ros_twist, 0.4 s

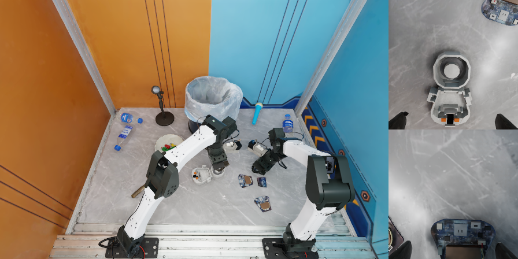R 349 -254 26, 16 25 -95, 71 -70 -7, 83. L 324 -34 112, 1 -9 -100, -95 -31 2, 88. Camera -123 51 882, 63 1 -77, 1 -100 -1

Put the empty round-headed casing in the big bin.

right_twist: {linear: {x: 0.037, y: 0.000, z: 0.104}, angular: {x: 0.01, y: -0.15, z: 0.00}}
right_gripper: {position: 0.083}
left_twist: {linear: {x: 0.035, y: -0.058, z: -0.067}, angular: {x: -0.04, y: -0.01, z: -0.03}}
left_gripper: {position: 0.089}
